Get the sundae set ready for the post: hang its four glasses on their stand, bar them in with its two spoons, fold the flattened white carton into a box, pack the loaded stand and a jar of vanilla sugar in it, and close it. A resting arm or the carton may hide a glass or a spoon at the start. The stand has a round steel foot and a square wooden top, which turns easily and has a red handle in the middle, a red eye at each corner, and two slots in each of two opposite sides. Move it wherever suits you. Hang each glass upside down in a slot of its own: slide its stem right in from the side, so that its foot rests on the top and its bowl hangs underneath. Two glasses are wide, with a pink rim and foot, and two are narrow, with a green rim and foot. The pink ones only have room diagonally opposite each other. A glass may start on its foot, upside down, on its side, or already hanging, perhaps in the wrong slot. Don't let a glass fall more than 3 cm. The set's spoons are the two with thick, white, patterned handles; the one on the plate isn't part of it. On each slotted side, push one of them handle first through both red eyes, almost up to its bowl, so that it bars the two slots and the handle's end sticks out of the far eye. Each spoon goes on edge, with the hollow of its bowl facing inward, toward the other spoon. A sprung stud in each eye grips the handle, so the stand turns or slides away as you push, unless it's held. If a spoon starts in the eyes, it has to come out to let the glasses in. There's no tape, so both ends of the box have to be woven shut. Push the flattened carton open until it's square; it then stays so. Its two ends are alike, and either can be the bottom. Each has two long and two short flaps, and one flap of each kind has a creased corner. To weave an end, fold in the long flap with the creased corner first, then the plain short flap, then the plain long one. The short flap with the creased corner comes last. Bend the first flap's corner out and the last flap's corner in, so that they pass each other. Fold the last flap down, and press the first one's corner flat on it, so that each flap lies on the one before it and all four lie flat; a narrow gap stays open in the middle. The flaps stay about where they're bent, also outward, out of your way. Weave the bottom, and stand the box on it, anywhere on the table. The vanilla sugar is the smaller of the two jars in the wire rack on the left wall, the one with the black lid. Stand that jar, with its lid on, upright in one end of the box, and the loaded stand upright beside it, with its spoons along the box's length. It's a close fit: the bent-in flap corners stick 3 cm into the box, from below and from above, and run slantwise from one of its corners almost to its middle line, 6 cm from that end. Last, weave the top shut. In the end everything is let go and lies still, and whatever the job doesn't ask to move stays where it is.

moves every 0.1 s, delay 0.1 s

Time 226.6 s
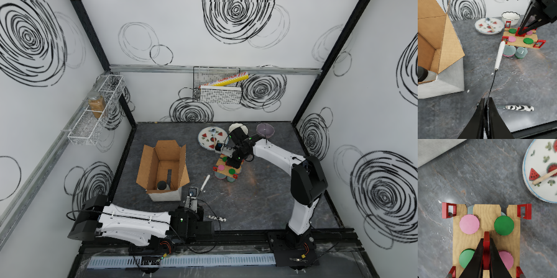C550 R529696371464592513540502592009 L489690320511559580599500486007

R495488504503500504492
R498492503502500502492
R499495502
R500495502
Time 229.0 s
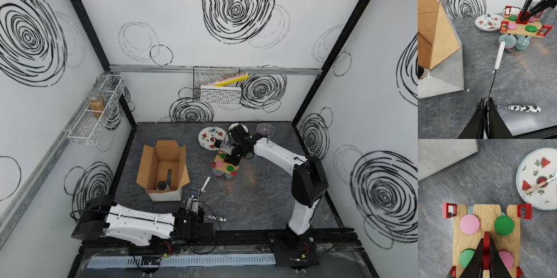C550 R526692374460590517539500592009 L489697320508560580599505486007

R504525495497500498492 L514515513502497494494
R504522494497500498492 L515506516502498494494
R504519495497500498492 L515500517502500495494
R503516495497500498492 L512497512502501497494
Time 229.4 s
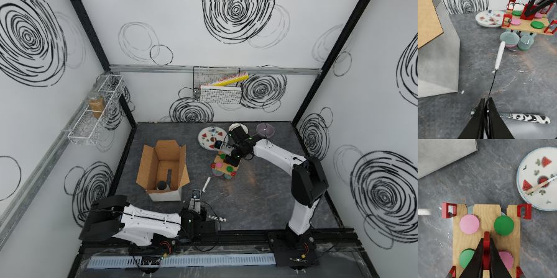C550 R527695374460590517539500592009 L492702324507559581599502490007

R503515495497500498492 L509498507
R503515495497500498492 L507499502
R504516495497500498492 L504500502
R503514495497500498492 L503500501
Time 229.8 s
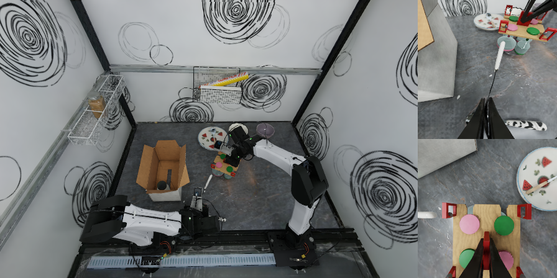C550 R527696373460590517539500592009 L494701325509558581599501489007

R503511496 L502500501
R501507498
R501505499
R500504500
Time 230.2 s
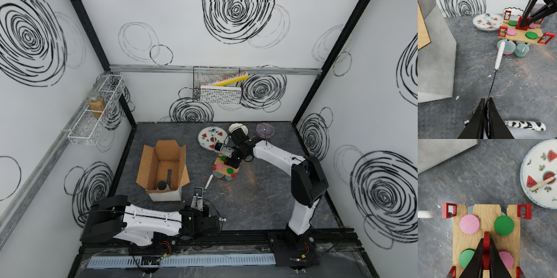C550 R527697373460590516539501592009 L494701326509557581599500488007

R500504500
R500504500
R500504500
R500504500
R500503500
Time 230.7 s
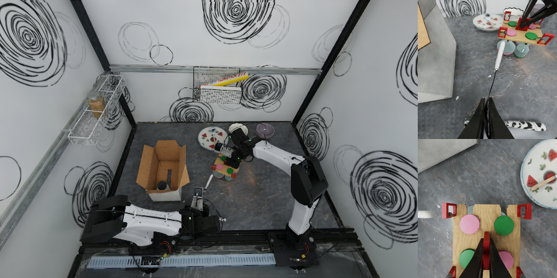C550 R527698373461591516539501592009 L494701326509557581599500488007

R500502499
R500503500
R500502500
R500502500
R501502500
R501502500
R501502499
R501502499
R500502499
R501502499 L502498505501499499494
R500502499 L504496509
R500502499 L506495512502499498494
R501502500 L508493513503500497494
R501502500 L509494508502501497494
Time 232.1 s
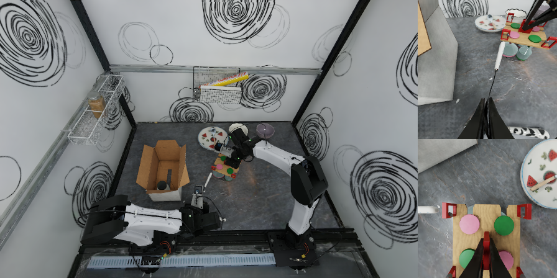C550 R527698373461591516539501592009 L494701329507557582600500491007

L507495504
R500502500 L506497501
L504498500
L504498500
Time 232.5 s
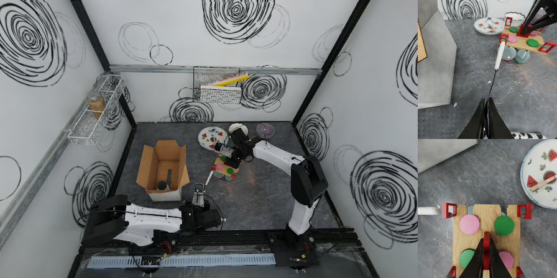C550 R527698373460591516539501592009 L495700330508556583600499491007

L503498500
L503498500
L502499500
hold
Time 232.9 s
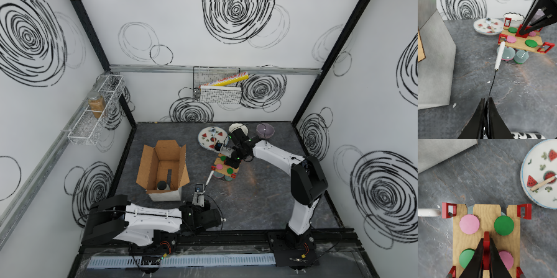C550 R527698373461591516539501592009 L496700330509556583599498490007

hold
hold
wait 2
L502499503
L503499506
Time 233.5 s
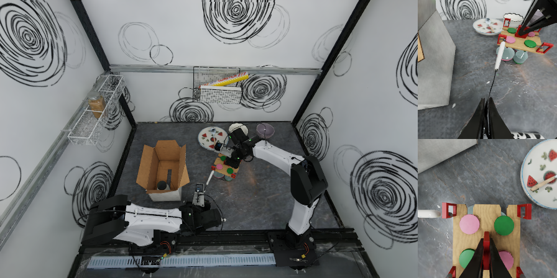C550 R527698373460591516539501592009 L496700330510555583599498490007

L504499509
L505499510
L506499510
L507498510
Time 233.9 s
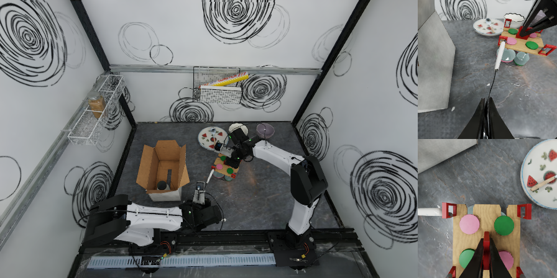C550 R527698373460591516539501592009 L496700333509556583600499490007

L508497510
L509496511
L512495514
L514495517
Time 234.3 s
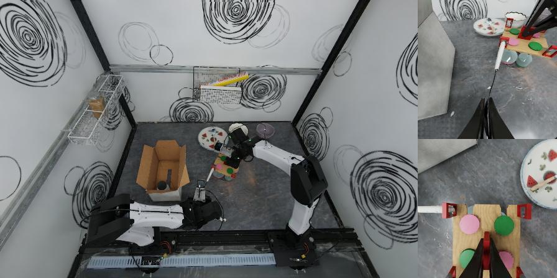C550 R527698373461590516540501592009 L496701336507556583600500491007

R501501498 L517495522501501497494
R500501496 L519495526501501497494
R499502493 L520495529500501497494
R498502488498496499492 L522494530500502497494
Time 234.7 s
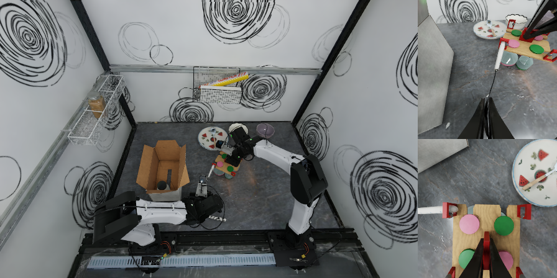C550 R529697378461589522545498589009 L498701342505555583600501493007

R498503483496494499492 L523495531499503496494
R497503480495493499492 L522495530500503497494
R498503481494495499492 L522495528500504497494
R500503482494497499492 L521496526500504498494
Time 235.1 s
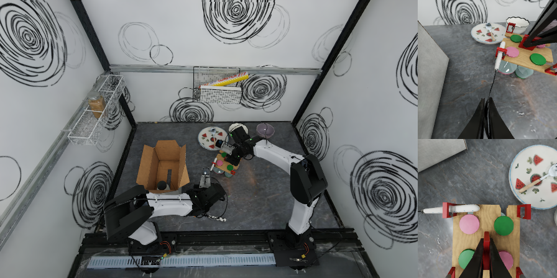C550 R527697377460589521541497591009 L502700352505555583600500494007

R502503485494499499492 L517496517500504497494
R504502490496501499492 L513496509500503497494
R505501494497502498492 L510496504500503498494
R507501496498502498492 L508496503500502498494
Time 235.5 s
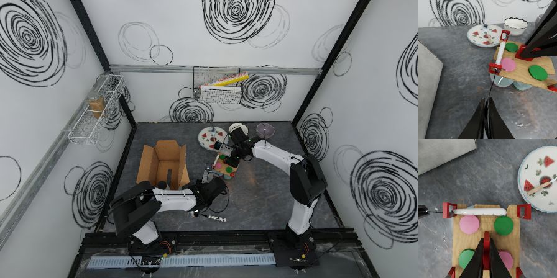C550 R526697374459589518539500592009 L504701355507556583600500492007

R507501496498502498492 L508495503500502497494
R506501496498502498492 L508496503500502497494
R506501497498502498492 L508496503500501497494
R505501499 L505496503
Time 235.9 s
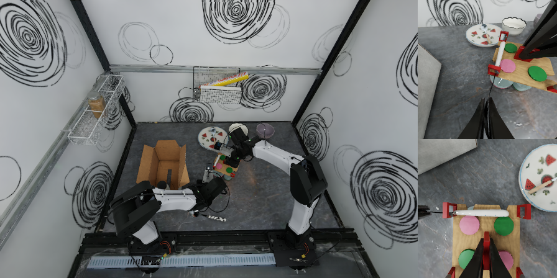C550 R527698374459590517539501592009 L506700356509556582600499490007

R504501500 L503496502
R504501500 L502497501
R504501500 L502497500
R504501500 L502497500
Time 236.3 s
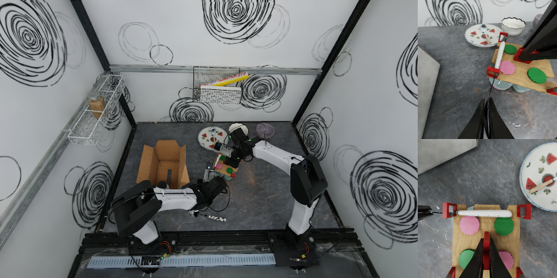C550 R527698373459590516539501592009 L506700356509556582600499490007

R503501501 L502497500
R503501501 L501497500
R503501502 L501497501
R502501502 L500497501
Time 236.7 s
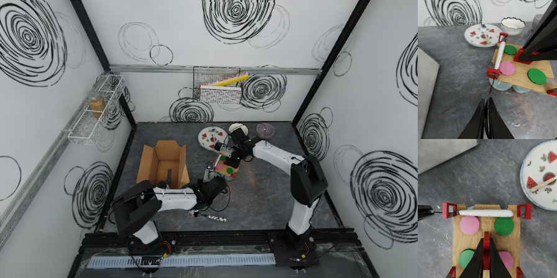C550 R527698373460590516539501592009 L506700356509556582600498490007

R502500502 L500497501
R501500502 L500498501
L500498501
L500498501
L500498501
L500498501
L500498501
L500498500
hold
L500496501
L500495501502499499494
L500497500
L499500498
L498502497
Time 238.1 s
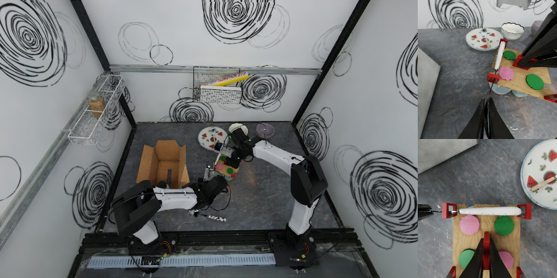C550 R527698373460590515539502592009 L507698357509554584600497492007

L498503497
L499503500
L500503502
L501502505
L504502507
L505502510
L506502512
L506503513
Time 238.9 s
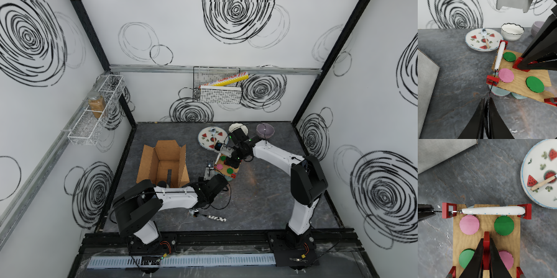C550 R527698373461591515540502592009 L507698359509554584600497492007

L505503514
L506503515
R498500498 L506503516
R496500497 L506503517
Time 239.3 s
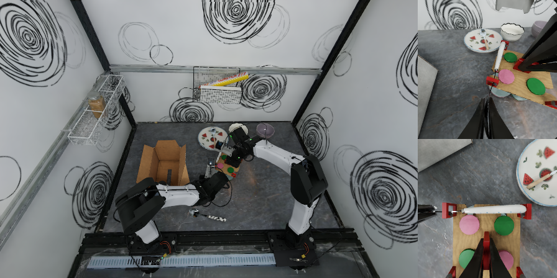C550 R529698375462591518543501590009 L508698361508555583600498491007

R496500496500497501492 L506503518
R495501495500497501492 L505500515
R496501495500497501492 L503499512
R496501496500497502492 L502499511
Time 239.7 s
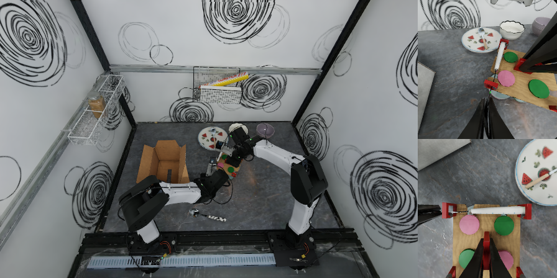C550 R529698375462591518543500591009 L509699363509556582599499489007

R496501496 L502499510
R496501496 L501499509
R497501495 L501499508
R497501495 L501499507
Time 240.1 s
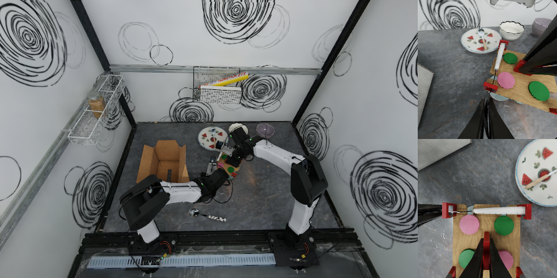C550 R529698375462591518542500591009 L510699364509556583599499490007

R497501494 L500498505
R497501495 L499498503
R498501495
R500501495
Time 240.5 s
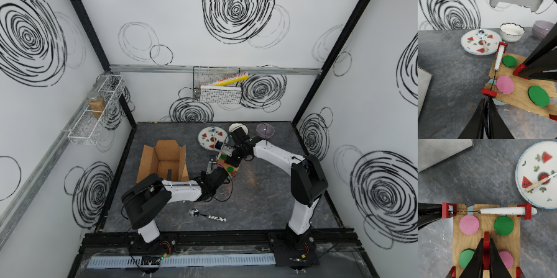C550 R528697375460590518540499591009 L510699366509555583600497490007

R500501496
R500501496
R500501496
R500501496
R500501496
R500501496
R500501496
R500501496
R500501498 L500500499500500500524
R500499500500500500492 L500500499500500500524
L501500499500501500518
L507499499500503497500
